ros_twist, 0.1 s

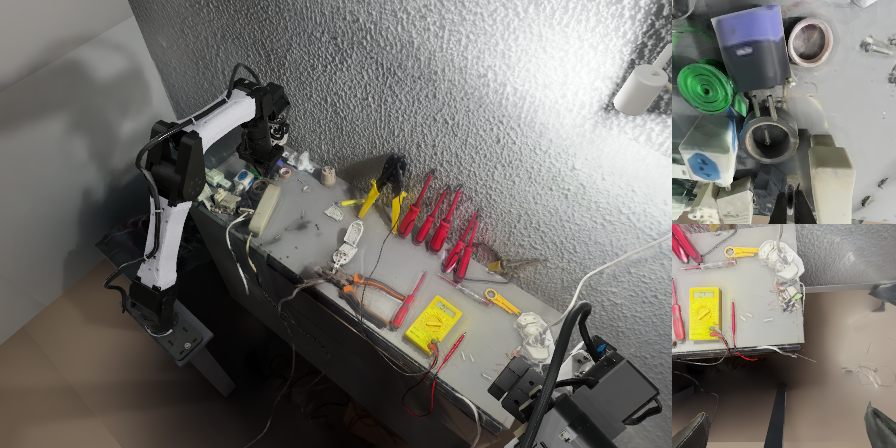R 274 -354 308, 46 2 -89, -1 -100 -3, 92. L 415 403 82, -5 -1 -100, 23 -97 0, 4. Camera -19 -222 986, 41 35 -84, 66 -76 0

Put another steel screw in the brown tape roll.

right_twist: {linear: {x: 0.000, y: 0.000, z: 0.000}, angular: {x: 0.00, y: 0.00, z: 0.00}}
right_gripper: {position: 0.092}
left_twist: {linear: {x: -0.004, y: 0.005, z: -0.013}, angular: {x: -0.02, y: 0.00, z: 0.02}}
left_gripper: {position: 0.000}
